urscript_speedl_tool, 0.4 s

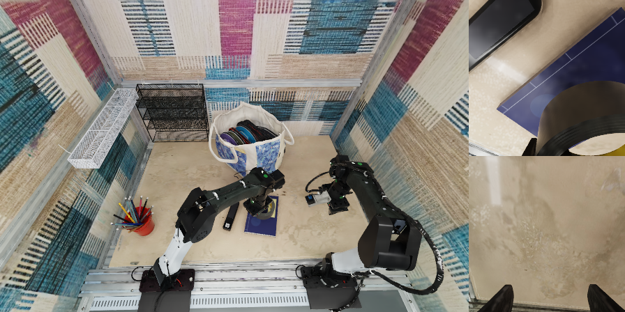R 384 756 378, 1 100 0, -15 1 99, 67. L 88 792 366, 0 100 -1, 79 1 62, 17. Camera 879, 0 76 65, 100 0 0

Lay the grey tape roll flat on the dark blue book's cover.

speedl(in_tool([0.000, 0.000, 0.000, 0.00, 0.00, 0.00]), a=5) # right
rq_move(76) # right
speedl(in_tool([-0.002, 0.026, 0.060, -0.07, 0.01, 0.01]), a=5) # left
rq_move(250) # left
